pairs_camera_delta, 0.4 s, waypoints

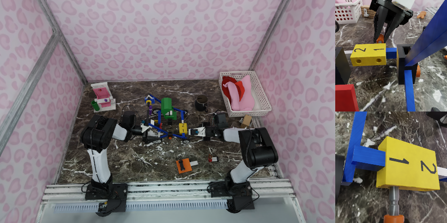R 152 114 1054, -71 6 70, -1 -100 8, 16. L -49 115 1022, 98 10 16, 1 83 -55, 76. Camera 986, 0 -55 -83

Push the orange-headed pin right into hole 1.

R: position x=+0 y=-12 z=+8 rotation rx=+0.7 ry=+0.0 rz=+0.4 grip=-16 | L: position x=+2 y=-5 z=+4 rotation rx=+0.4 ry=+0.5 rz=+0.3 grip=-9
